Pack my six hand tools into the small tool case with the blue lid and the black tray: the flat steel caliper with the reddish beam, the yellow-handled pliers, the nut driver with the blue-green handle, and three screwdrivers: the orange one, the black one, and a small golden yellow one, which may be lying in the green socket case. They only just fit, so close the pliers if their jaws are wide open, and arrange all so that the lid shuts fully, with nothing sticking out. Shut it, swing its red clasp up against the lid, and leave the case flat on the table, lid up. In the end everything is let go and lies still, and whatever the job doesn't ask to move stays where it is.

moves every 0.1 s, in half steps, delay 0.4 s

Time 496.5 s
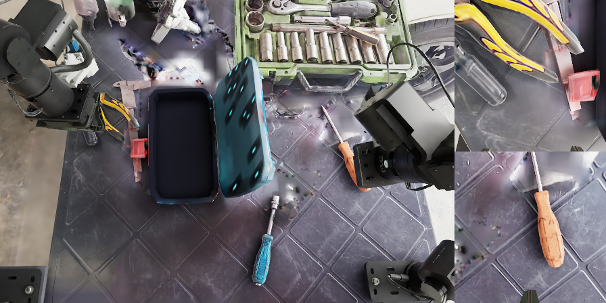C570 R564648300503597526599492515000 L439657317522598495597478492052

R489502518485480511500 L483502526506468522500
R484498512492486509500 L485504522506480518500
R480494509494492510500 L489504520504490514500
R480494509496496509500 L490506519504496511500
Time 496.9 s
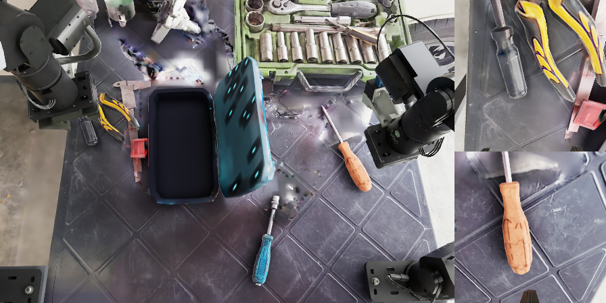C570 R573656306505600502596494528000 L437656319508600497596494528052

R482494508496498509500 L492506518504498511500
R481496507496498509500 L491506517503498512500
R484498505497500506500 L492504514503498510500
R490498503 L494502510504500507500
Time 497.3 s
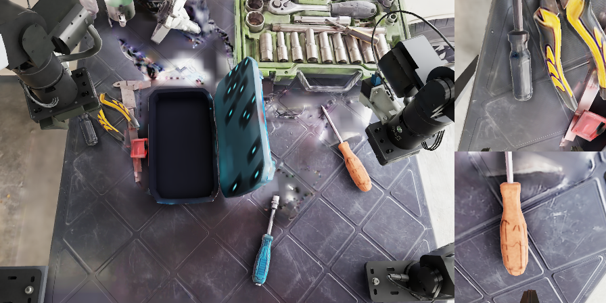C570 R573656307504600500594496534000 L436655320504600497592497538052

R494498501 L497500506
L499498503
hold
hold
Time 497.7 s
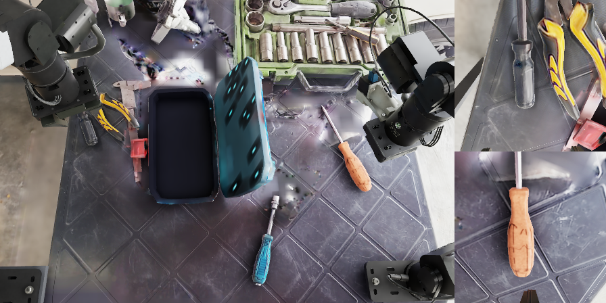C570 R572656308502600498594499535000 L435656321500600498592500539052

hold
hold
L499520498499500498482
L497540499499500498482
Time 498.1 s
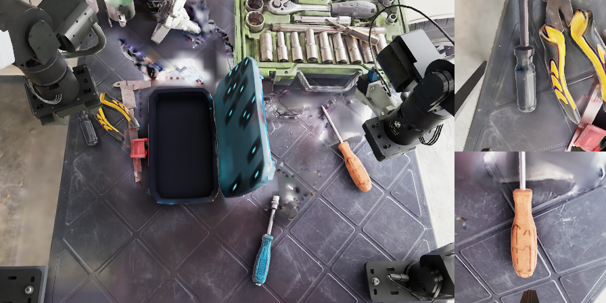C570 R571655308501600498594500535000 L434656322499600500592501539052

L492568493497500499492
L484592479492500502500
L481590474489500504500
L482576476490500503500
L484556479492500502500
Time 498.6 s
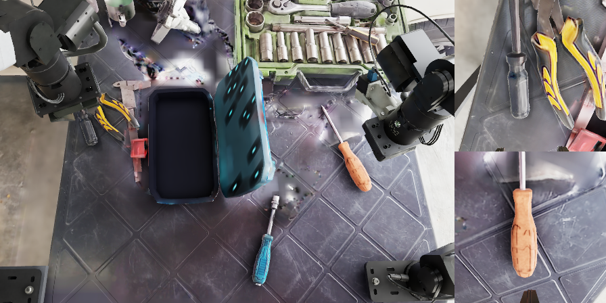C570 R571655308501600498594500535000 L436658324500600503592499539035

L484546479494500501500
L483536482494500501500
L483530482494500501500
L484522484494500501500
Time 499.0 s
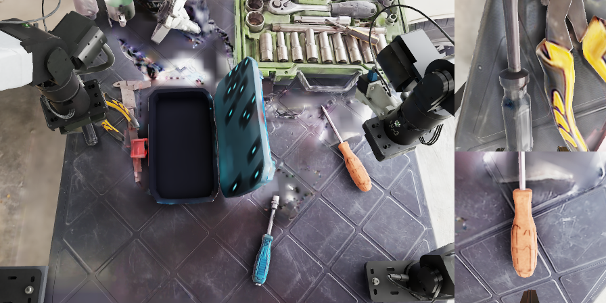C570 R571655308501600498594500534000 L435670323500600501592500539035

L484520484494500501500
L484520484494500501500
L487520485494500501500
L485520486494500501500
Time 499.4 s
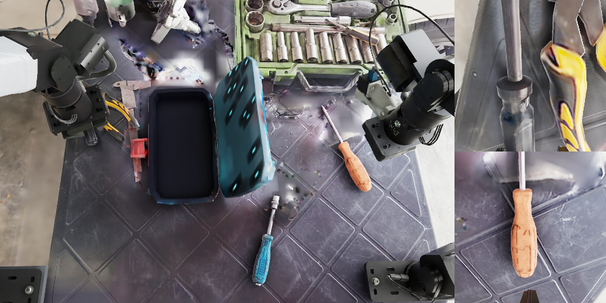C570 R571655308501600498594500534000 L435673323500600501592500539035

L489514485
L495506491
hold
hold
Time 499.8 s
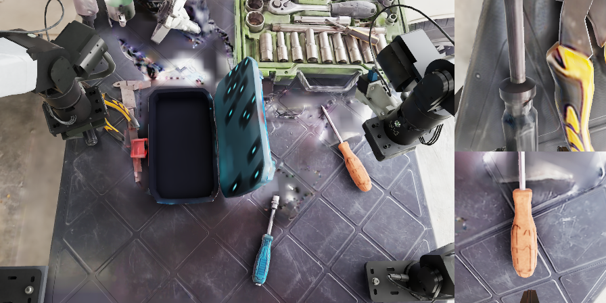C570 R571655308501600498594500534000 L434674322499600500592501539035

hold
L502500499499500498466
L500498500500500500466
L500498500500500500479
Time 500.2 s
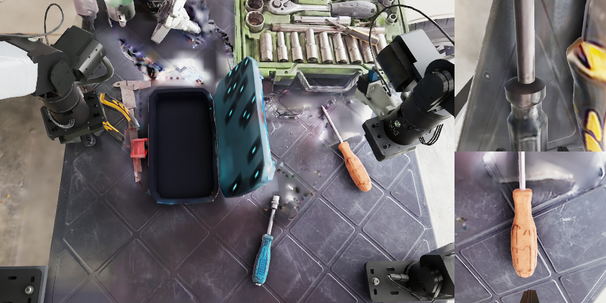C570 R571655308501600498594500534000 L433675321498600499592502539035

L501498502500500500479
L500498500500500500479
L501484502
L501468502
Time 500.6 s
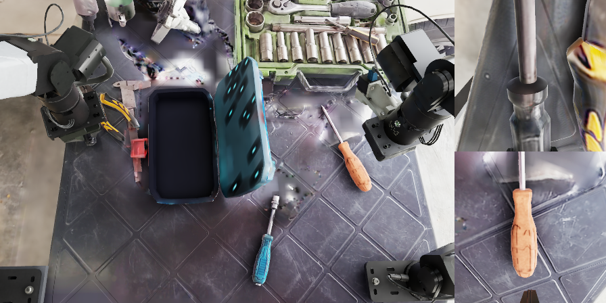C570 R571655308501600498594500534000 L433675321498600499592502539022

L510438501
L523410508505502497490
L571402507514510492490
L612404498517516490490
L646424476516520491490
L652442468511520491490
L652456463509516492490
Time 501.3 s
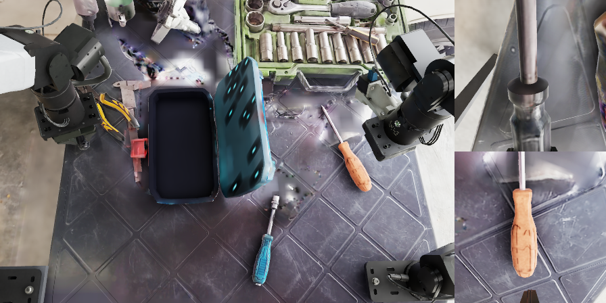C570 R571655308501600498594500534000 L432670317495600492592508538021

L649472458504516495490
L649476454503516498490
L651474454502516496490
L639474461504514495490
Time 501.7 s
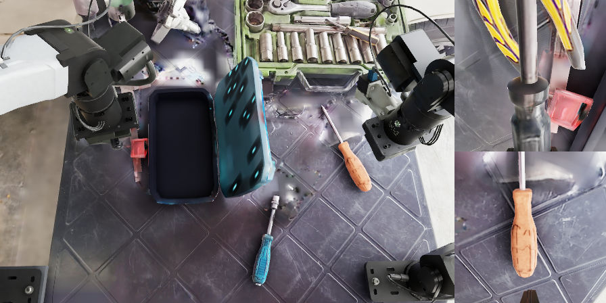C570 R571655308501600498594500534000 L453660313497600498597503523021

L625476465504512495490
L593480474504508495490
L573482483504504495490
L543484491
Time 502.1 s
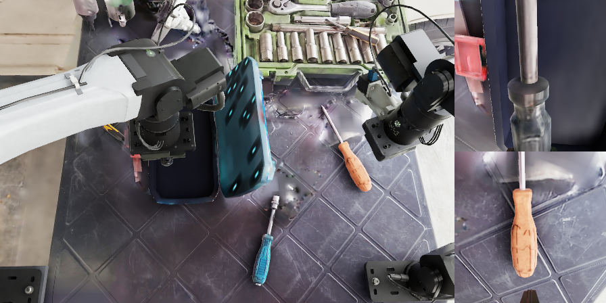C570 R571655308501600498594500534000 L480657303497600498600503508021

L527488498504498495490
L515488498
L513488499
L512488497
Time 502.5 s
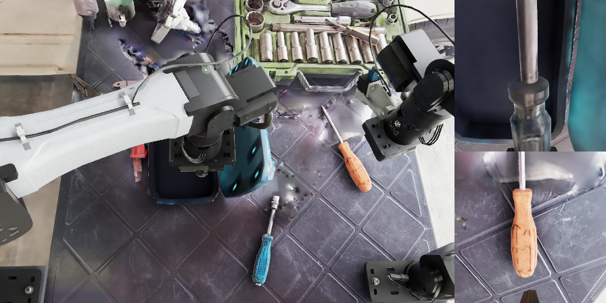C570 R571655308501600498594500534000 L491656300497600498600503502021

L513488499
L511492498
L506496499
hold
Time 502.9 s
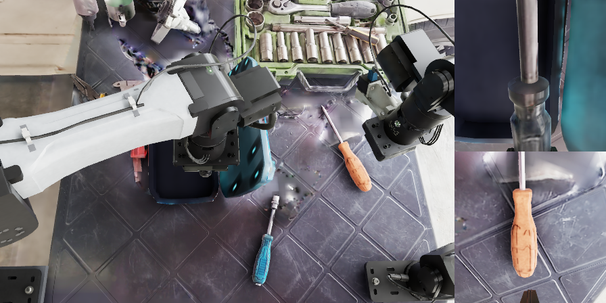C570 R571655308501600498594500534000 L492656300498600499600502503021

hold
hold
hold
L497514502
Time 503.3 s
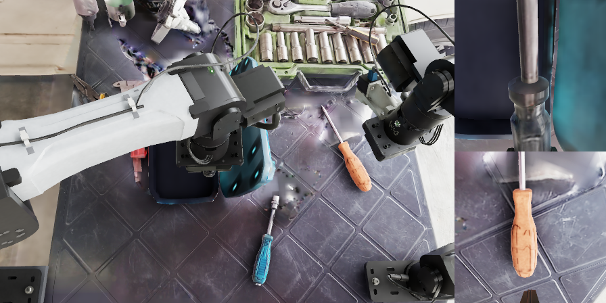C570 R571655308501600498594500534000 L494655299499600499600501503021

L492526502
L486544499
L477556497
L480548498
L483536498
L484526500
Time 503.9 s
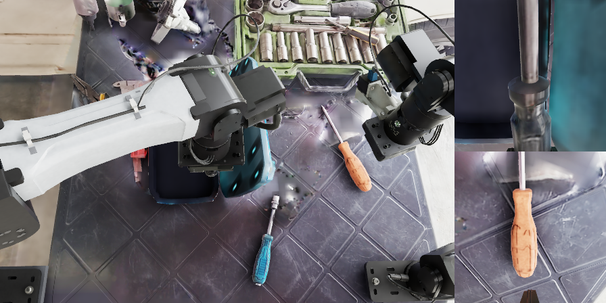C570 R571655308501600498594500534000 L494658299500600500600500504021

L484522500
L486516499
L487512501
L487508501
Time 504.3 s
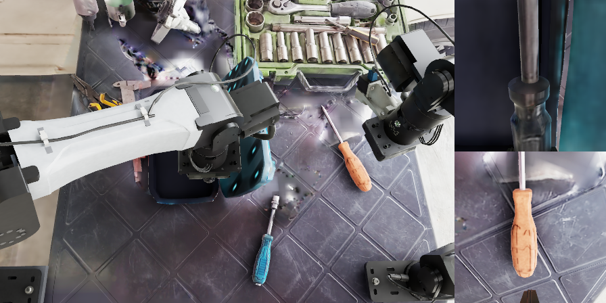C570 R571655308501600498594500534000 L494665299499600499600501504021

L486508499
L486508499
L486506499
L487506501
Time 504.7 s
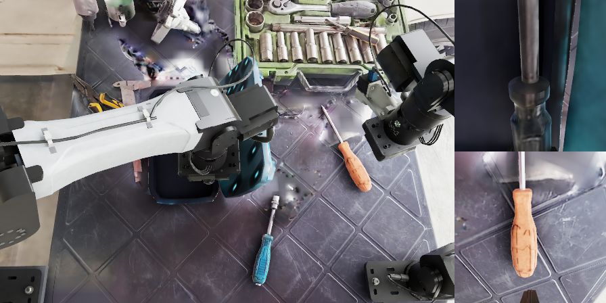C570 R571655308501600498594500534000 L493667299499600499600501504021

L489500502
L494496501
L498492501
L501490502
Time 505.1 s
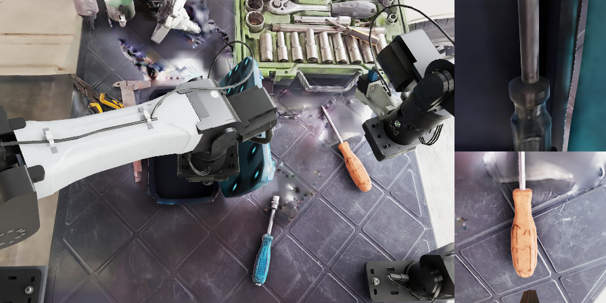C570 R571655308501600498594500534000 L492668298498600499600502504021

L502488503
L501488502
L503488501
L503490501
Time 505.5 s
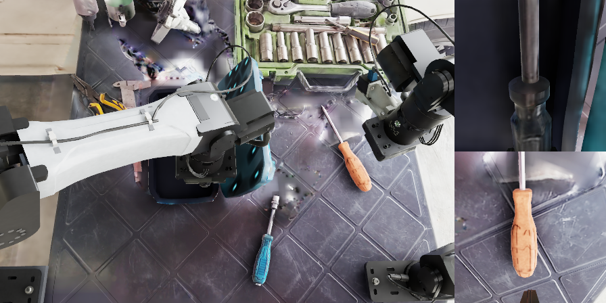C570 R571655308501600498594500534000 L492669298497600499600503504021

L501494502
hold
hold
hold
L500500500500500500516
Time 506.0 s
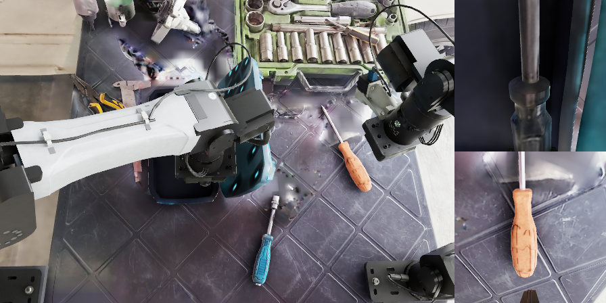C570 R571655308501600498594500534000 L492668298498600499600502503021

L500500500500500500516
L500500500500500500514
hold
hold
hold
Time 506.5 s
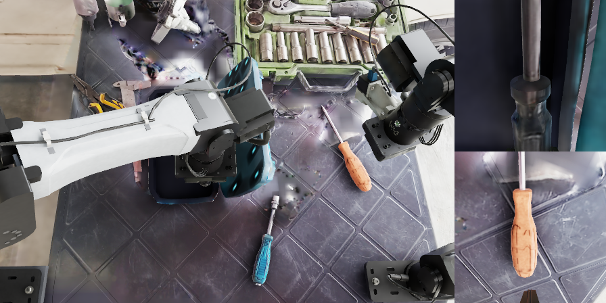C570 R571655308501600498594500534000 L492668298498600499600502503029

L500490500
L500480500
L503454501
L507430505
L504420519502514492500
L492422526502530492500
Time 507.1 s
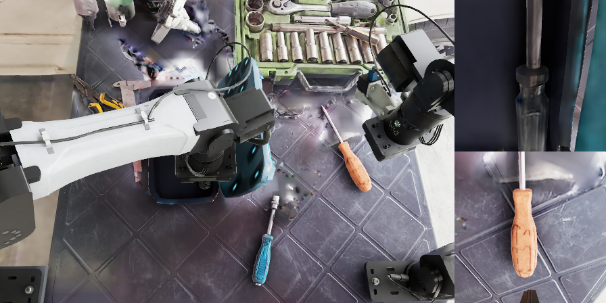C570 R571655308501600498594500534000 L491668298497600499600503503036

L465446543500558493500
L448466558500582493500
L431486560500600496500
L421504555497610499500
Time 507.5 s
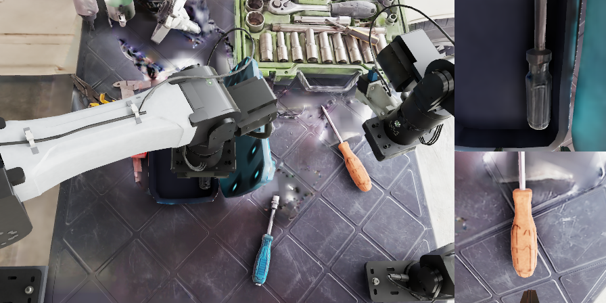C570 R571655308501600498594500534000 L490659298496600499600504499037

L424514553496616500500
L424516553496620500500
L426514552496622498500
L427512549495622496500
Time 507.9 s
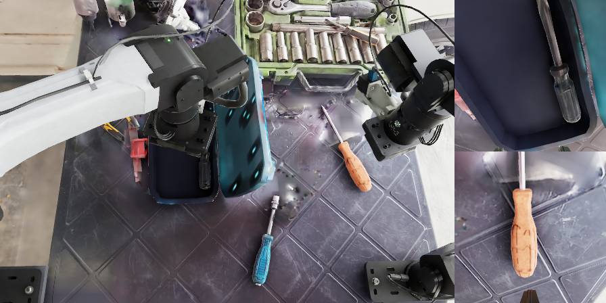C570 R571655308501600498594500534000 L481652308500600500594500465037

L428510548497622495500
L429510550497622495500
L430512547494622494500
L431512549496622493500
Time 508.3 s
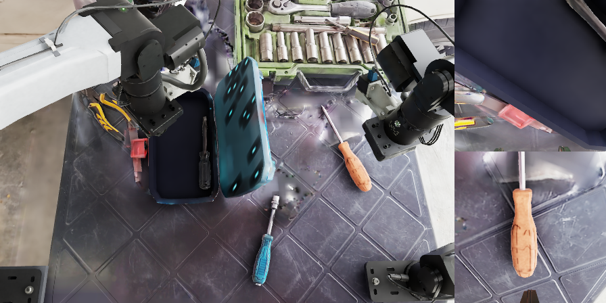C570 R571655308501600498594500534000 L468654319499600499562500421037

L433514548495622491500
L435516547495622491500
L444516544493614492500
L454518540493606492500
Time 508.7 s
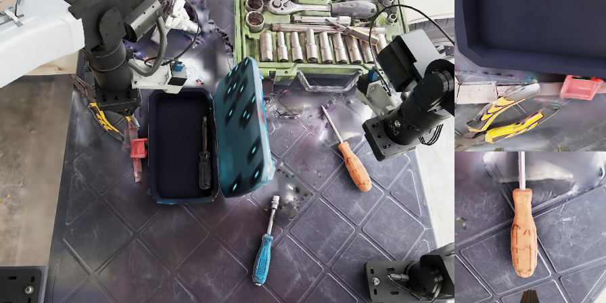C570 R571655308501600498594500534000 L453654331499600499504499400037

L473520534492584491500
L483526523491566492500
L497528511489542493500
L509526504489524493500
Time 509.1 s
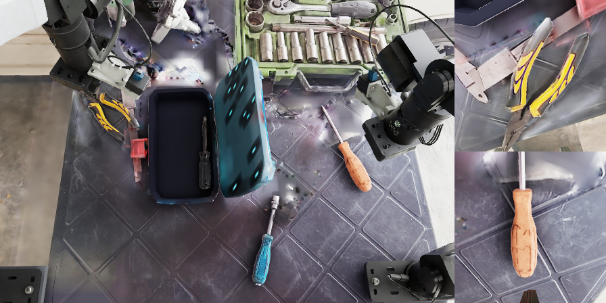C570 R571655308501600498594500534000 L442654338500600500457500410037

L514524501489512493500
L514526501490506494500
L513526499490502494500
L513526499490502494500
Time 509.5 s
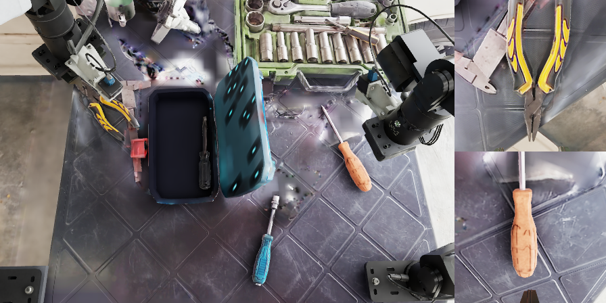C570 R571655308501600498594500534000 L437654342501600500431500428037

L511522498490500494500
L507510500495500496500
L505502501
hold
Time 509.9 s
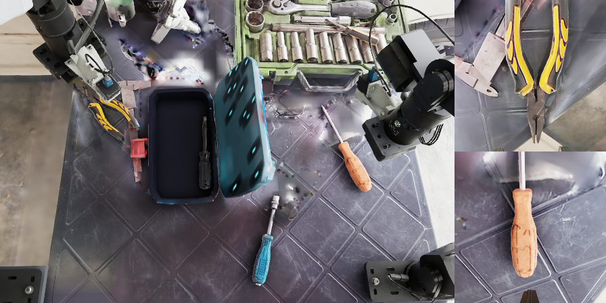C570 R571655308501600498594500534000 L438655342501600498429500430037

hold
hold
hold
L497518495500498500532
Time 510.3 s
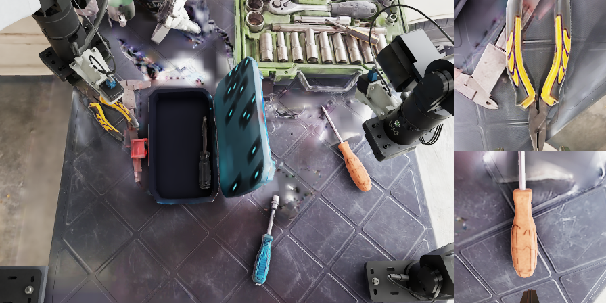C570 R571655308501600498594500534000 L439657342503600495429499430037

L497538488500498500532
L495566475497498502515
L491582464495498503500
L494572469
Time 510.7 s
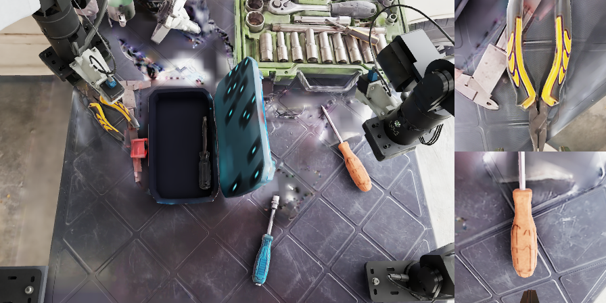C570 R571655308501600498594500534000 L439657342504600495429499430045

L496560470495498503500
L499544478
L497540479495498503500
L496536477495498503500
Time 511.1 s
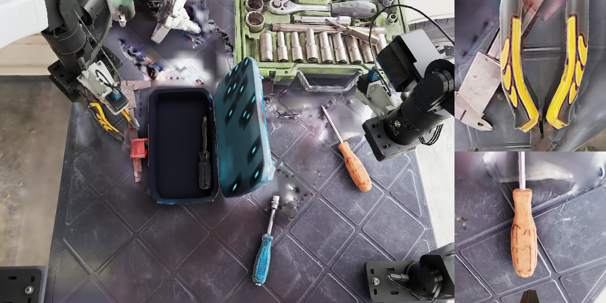C570 R571655308501600498594500534000 L439667341504600496429500430069

L495534475493498504500
L495528475491498505500
L496524477493498504500
L495522480493498504500
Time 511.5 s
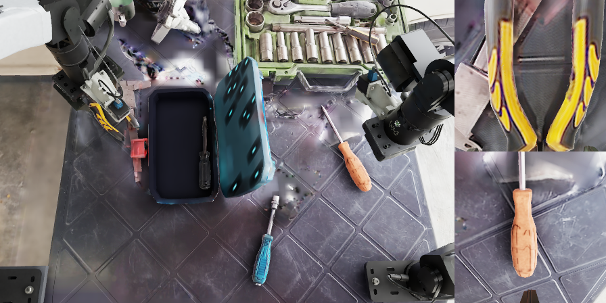C570 R571655308501600498594500534000 L439673341505600498429502430069

L495520480493498504500
L495520480493498504500
L497518483495498503500
L500512488
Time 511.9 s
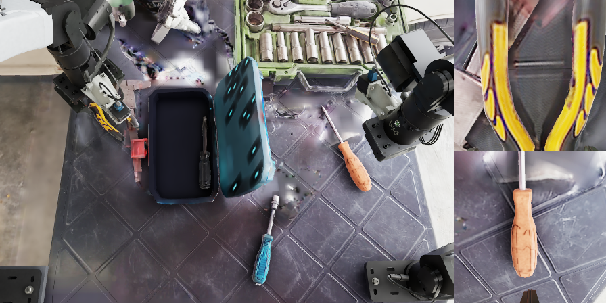C570 R571655308501600498594500534000 L439674341505600497429502430069

L501504495
hold
hold
hold
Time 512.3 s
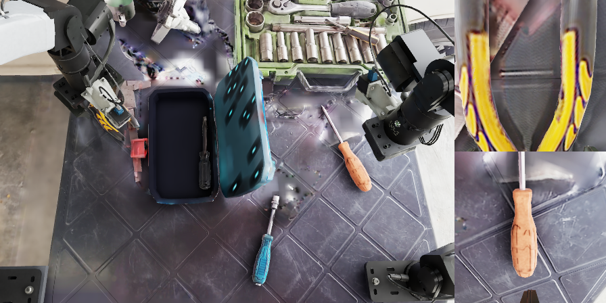C570 R571655308501600498594500534000 L438676339504600495430499429069

hold
L500500500500500500460
L500500500500500500460
L500498500500500500460
L500498500500500500460
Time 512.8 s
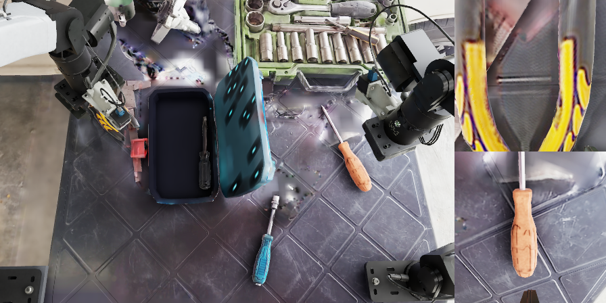C570 R571655308501600498594500534000 L438676338504600494430498429069

L500498500500500500460
L500484500
L500468500
L507434500503490501490
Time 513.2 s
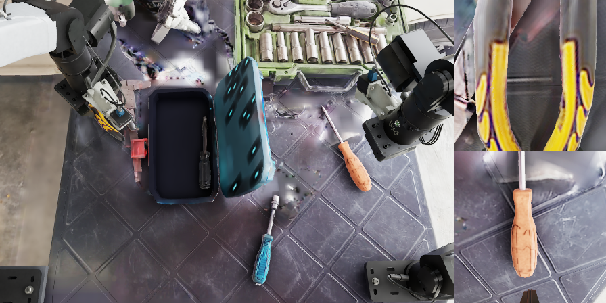C570 R571655308501600498594500534000 L438676338504600495430499429051

L517402506504480500490
L543398515513448499490
L563408517518420499490
L569426504517400502490
L569434500515388503490
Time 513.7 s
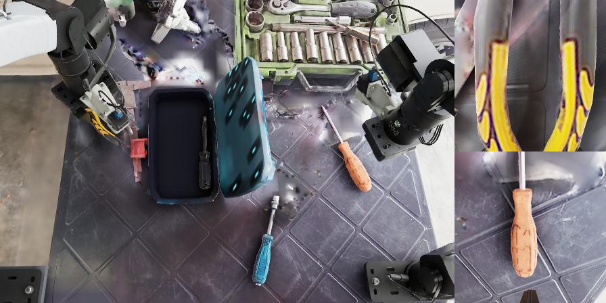C570 R571655308501600498594500534000 L437674333500599487433490427051

L566438499517382502490
L565440502517378502490
L564440500517376502490
L568440502517376502490
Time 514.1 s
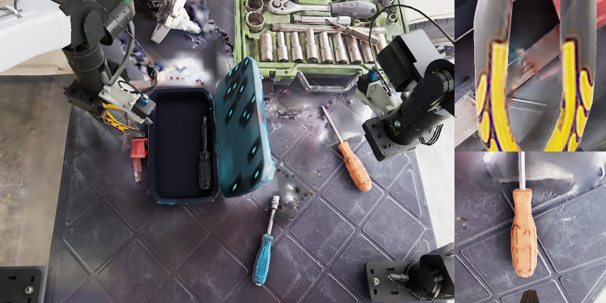C570 R571655308501600498594500534000 L447668331499599489466489407051

L567444501514376501490
L566450499514376501490
L565460497513376502490
L564466495511376503490
